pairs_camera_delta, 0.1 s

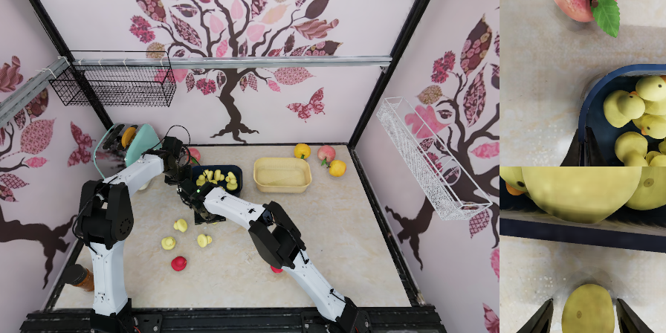R -145 197 856, -3 43 90, 99 -12 9, 64. L -266 58 931, 10 35 93, 99 -11 -7, 6. Camera 796, 0 -65 -76

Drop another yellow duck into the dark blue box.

R: position x=+0 y=+0 z=-1 rotation rx=+0.0 ry=-0.1 rz=+0.0 grip=-40 | L: rotation rx=-0.1 ry=-0.1 rz=+0.0 grip=-6
